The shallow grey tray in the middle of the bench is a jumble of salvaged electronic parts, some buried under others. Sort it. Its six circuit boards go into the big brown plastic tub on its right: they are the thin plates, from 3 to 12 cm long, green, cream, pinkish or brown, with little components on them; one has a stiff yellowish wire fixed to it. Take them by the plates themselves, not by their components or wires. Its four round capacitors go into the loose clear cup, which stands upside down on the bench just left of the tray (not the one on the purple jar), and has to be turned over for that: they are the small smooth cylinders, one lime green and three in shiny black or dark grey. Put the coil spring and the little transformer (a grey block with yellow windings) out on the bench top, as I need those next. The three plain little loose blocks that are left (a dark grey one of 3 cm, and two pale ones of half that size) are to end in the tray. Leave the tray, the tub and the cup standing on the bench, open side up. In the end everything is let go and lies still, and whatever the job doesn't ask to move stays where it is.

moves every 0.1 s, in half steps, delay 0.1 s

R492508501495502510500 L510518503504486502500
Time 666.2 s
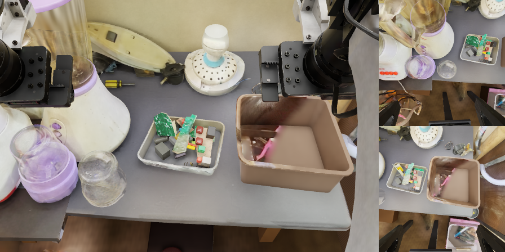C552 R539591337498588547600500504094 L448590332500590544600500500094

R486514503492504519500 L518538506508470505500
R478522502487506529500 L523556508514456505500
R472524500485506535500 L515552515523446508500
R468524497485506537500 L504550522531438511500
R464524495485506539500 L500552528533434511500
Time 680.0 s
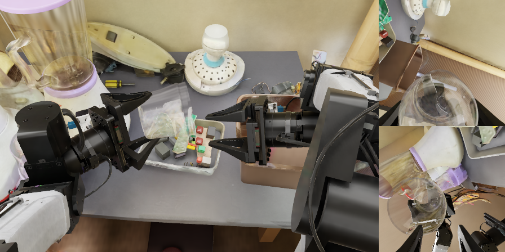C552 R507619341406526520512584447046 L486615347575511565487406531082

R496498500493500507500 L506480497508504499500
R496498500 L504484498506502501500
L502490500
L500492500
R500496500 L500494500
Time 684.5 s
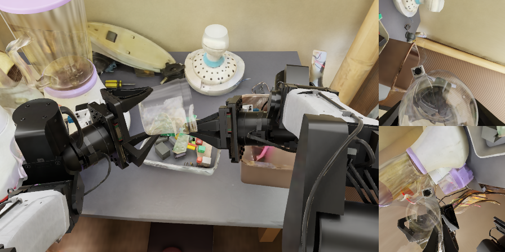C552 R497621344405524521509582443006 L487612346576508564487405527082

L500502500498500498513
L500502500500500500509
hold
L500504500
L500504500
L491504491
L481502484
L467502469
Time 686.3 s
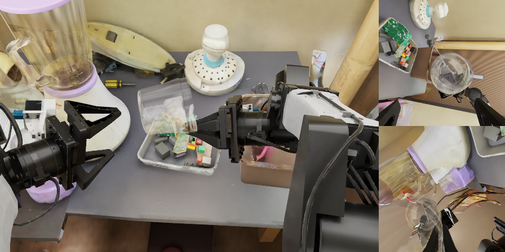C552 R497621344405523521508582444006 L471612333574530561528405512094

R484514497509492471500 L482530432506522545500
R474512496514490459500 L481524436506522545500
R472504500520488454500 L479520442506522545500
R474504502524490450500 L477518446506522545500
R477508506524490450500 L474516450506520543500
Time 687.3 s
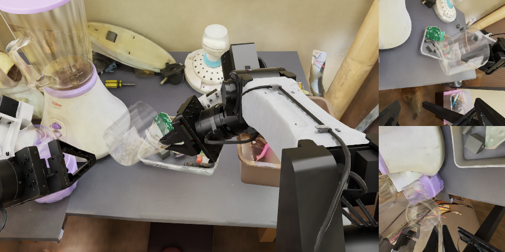C552 R486630340424564512556573462006 L456617320555562556580441487094

R484524521529494448500 L469500467508518543500
R486528523531494448500 L466498471508518543500
R486532527531494448500 L464498475508518543500
R485536531533494449500 L464496479508518543500
R485542533533494449500 L461494483510518543500
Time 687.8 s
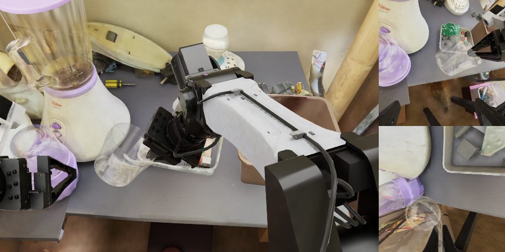C552 R481637338446583513580555477006 L446617317539572557592469475094

R485544537530496450500 L459492486512518545500
R485540537530496450500 L457490490512516545500
R485532539530496450500 L473494492507512531500
R483524539532496451500 L487496493504508518500
R484518541532496453500 L501500492499504506500
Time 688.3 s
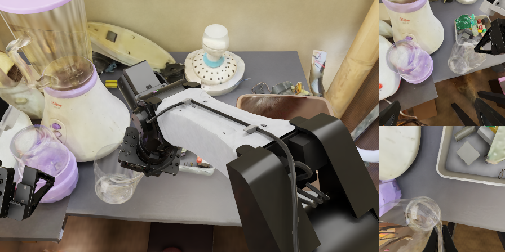C552 R476647337472594519595530492006 L438616317524576560594497466094

R491516537530498458500 L505500490
R495512536527500464500 L507500491
R503504532522502474500 L509498491
R501502532518504483500 L509498491
R497504530515506491500 L509498493
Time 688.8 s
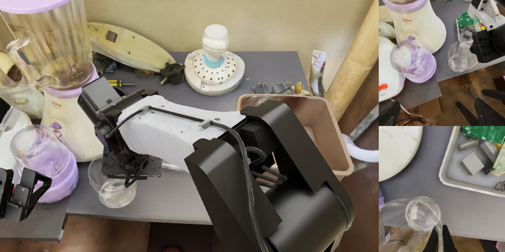C552 R474651339491595528600510501006 L437616317522577560593501464094

R494508526513506493500 L508500495
R488510523510504495500 L506500497
R490510521510506497500 L504500498
R492510519508506497500
R496510518506506497500
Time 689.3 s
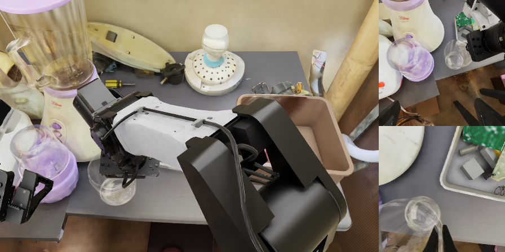C552 R473652341493595531600507501006 L438616315523578559594499465094

R499510516506506497500
R499512514506506497500
R499512514506506497524
R501510512504506496524
R503506508502504496515
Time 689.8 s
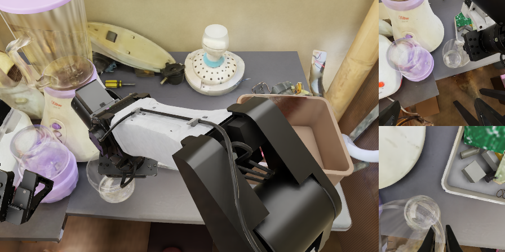C552 R472653342494594533600507501022 L438616315523578559594499465094

R501496506
R500492504
R498492504
R498492502
R496492502
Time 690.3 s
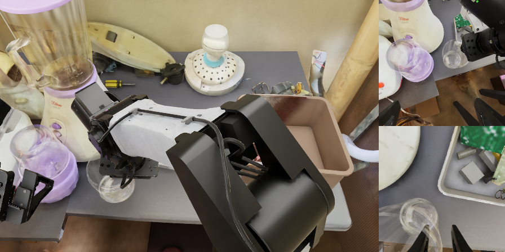C552 R473654342496594534600505499029 L438616316524577559594499465094

R498494500
hold
hold
hold
R500474498
R500450498
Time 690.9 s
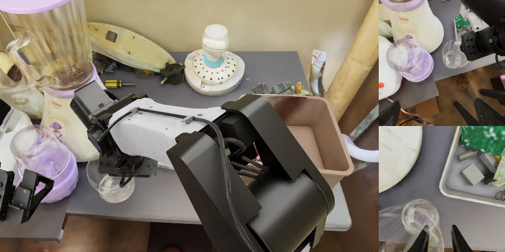C552 R473653343496594534600505499029 L438616316524577559594498465094

R505434507500494502500
R513428511498488504500
R526448526494474503500
R535468541488462505500
R538488547484450505500
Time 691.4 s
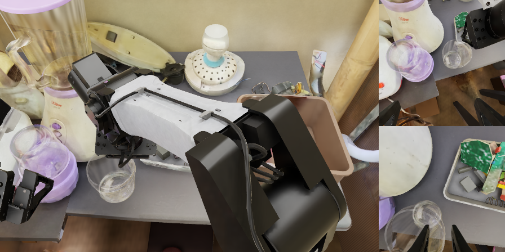C552 R473642348491593535600508504029 L438616316524577559594499465094

R530500547481442506500
R520516544479436506495
R519524540479434508495
R519522540479432508493
R519520540481432510500
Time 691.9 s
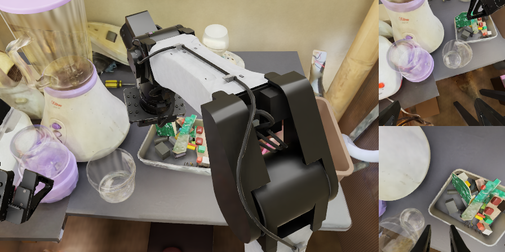C552 R481639362480595525595511531024 L438616316523577559594499465094

R515520537481436512495
R512522523481442512500
R509524511481450510500
R501522492483462509500
R499522490483472509500
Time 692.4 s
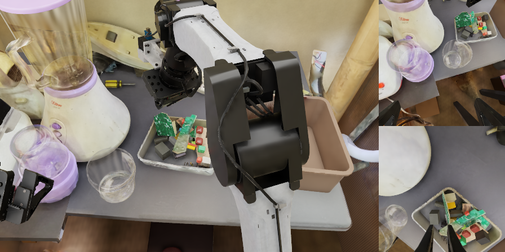C552 R486640373472595513581517557019 L438616316523577559594499465094

R499524492485478509500
R500524500487484509500
R502528500487486509500
R504526500487488509500
R502524502487488509500
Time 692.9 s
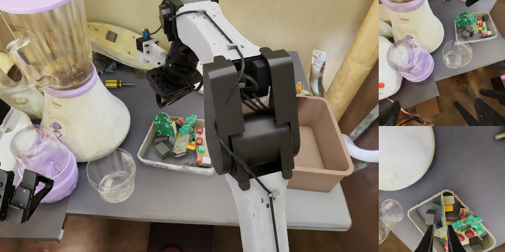C552 R486642375470595507574519564019 L438616316523577559594499465094

R500524502487488509500
R498522496487490507500
R499522490487494507500
R497518486487496507500
R497518486487496507500
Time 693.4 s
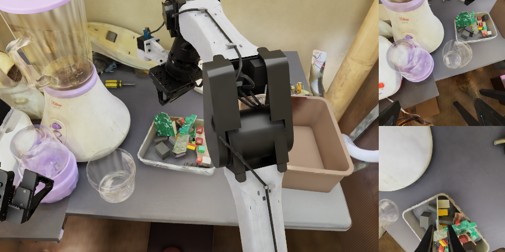C552 R487643378469595505571519567019 L438616316524577559594499465094

R497518488489498509500
R497518490489498509500
R497518490489498507500
R497516490492498503500
R497508492
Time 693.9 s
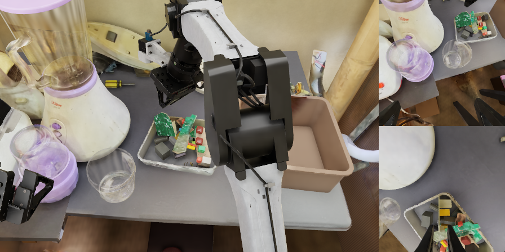C552 R487645377467594502570524567019 L438616316524577559594499465094

R498498496
R498496498
hold
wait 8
R500510498
R496522496502502500500
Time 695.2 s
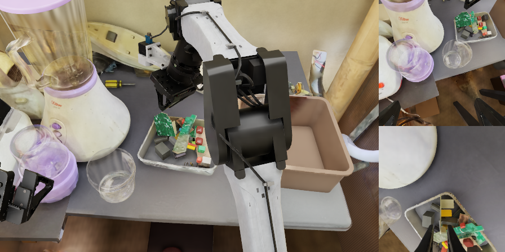C552 R486646376466594500570526567019 L438616316524577559594499465094

R494528497
R491518507506502501500
R484506519512502503500
R482508519512502503500
R483512513508502501500
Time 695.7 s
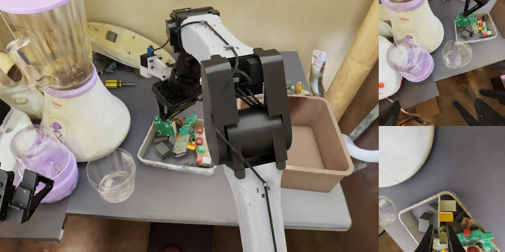C552 R487653374466594497570527566019 L438616316524577559594499465094

R483508511506502501500
R485502511506502501500
R489504509
R493504507
R493504505
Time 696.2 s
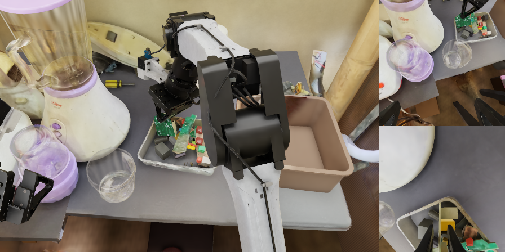C552 R485654374466594499570526566019 L438616316524577559594499465094

R493502505504500500495
R495502506504500500495
R496502504502500500493
R496500504502500500494
R496498504502500500495
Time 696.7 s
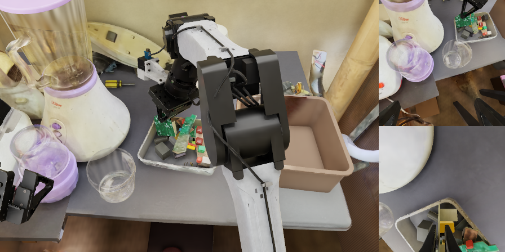C552 R485655375466594499570526566010 L438616316524577559594499465094

R498498504502500500495
R500498502502500498495
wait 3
R502488502500500500506
R502478502
R502448502
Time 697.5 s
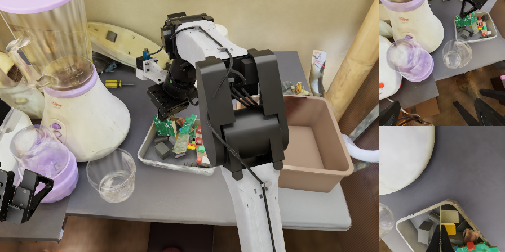C552 R484655375466594500570526567002 L438616316524577559594499465094

R500420504
R500432500
R503462492
R504490482492500499500
R503494486
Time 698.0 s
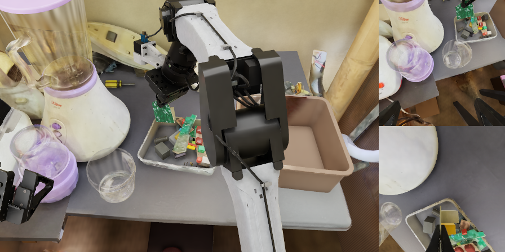C552 R484646377466594502570524567002 L438616316524577559594499465094

R503492492
R501492494
R500492498
R500492500
R498492504
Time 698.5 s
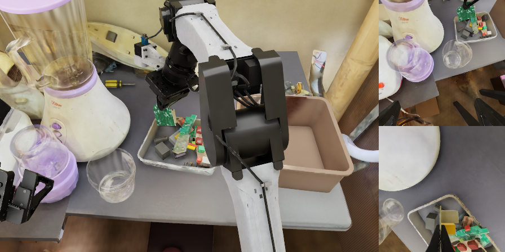C552 R484646375466594500570525567002 L438616316524577559594499465094

R500496502
R500496502
hold
hold
R500464502504502500500
R500428502508504503500
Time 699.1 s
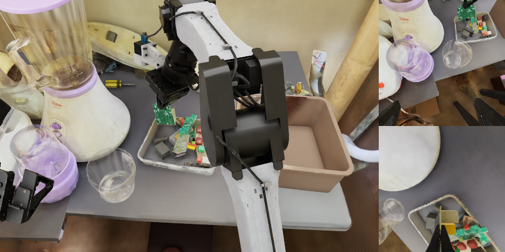C552 R484645376466594500570525567002 L438616316524577559594499465094

R504388502514510501500
R510368497516514501500
R527364488522524500500
R545372486526530498500
R574394482526538496500
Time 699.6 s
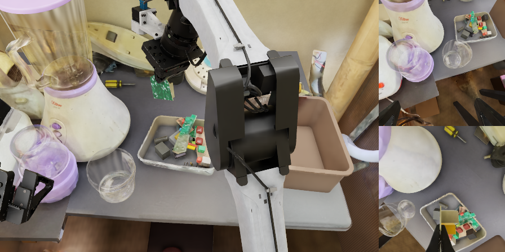C552 R485623376464592513574520564002 L438616316524577559594499465094

R593416490529542494500
R606454501525540492500
R606480509523536492500
R595496514521530492500
R591514514521528492500
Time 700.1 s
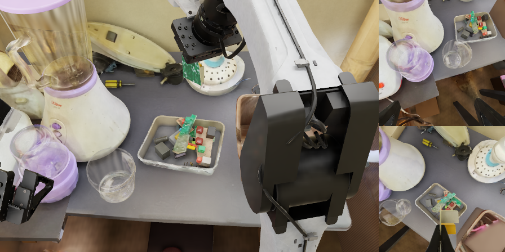C552 R502607371471590533587510548002 L438616316524577559594499465094

R589520514521526490500
R589522514521526490500
R585530517521526490500
R581542519519526490500
R575550517517524491500
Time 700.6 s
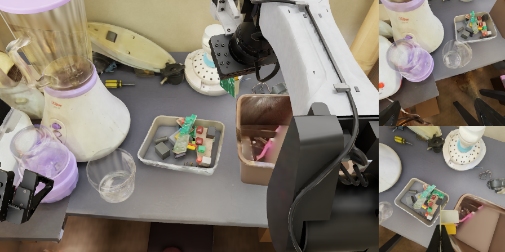C552 R519613369481588543594504534002 L438616316524577559594499465094

R567560520515520491500
R561564519515518491500
R554566521513516491500
R548570520509510493500
R544572522507506493500
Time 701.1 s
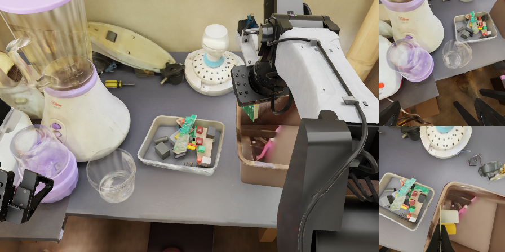C552 R530627367488589545597502523002 L438616316524577559594499465094

R540578520505504494500
R531588517499502494500
R523592516494500495500
R517586516494498495500
R515570513
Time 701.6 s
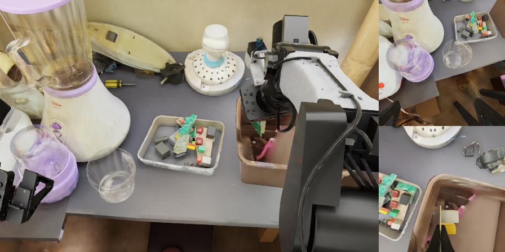C552 R535640367490589544598501520002 L438616316524577559594499465094

R513558509498498496500
R511552509498500498500
R509550509496500498500
R510552505
R508546503
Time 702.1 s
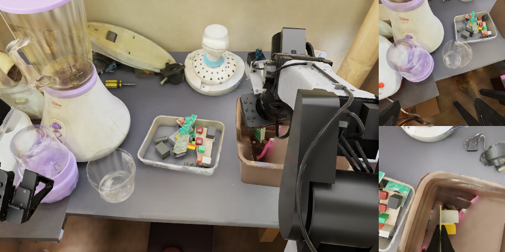C552 R536646368490590542598501520002 L438616316524577559594499465094

R508544501496498498500
R508542501494498497500
R506546501494498497500
R506544499
R506538501
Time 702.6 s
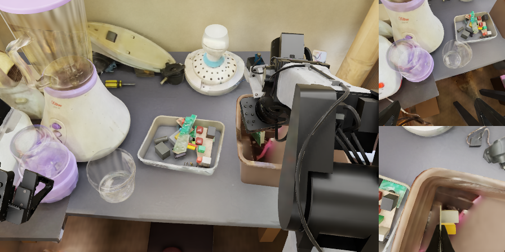C552 R536650368490591540598501521002 L438616316524577559594499465094

R506534501
R506534499
R506534499
R506532497496500498514
R506532497496500498514
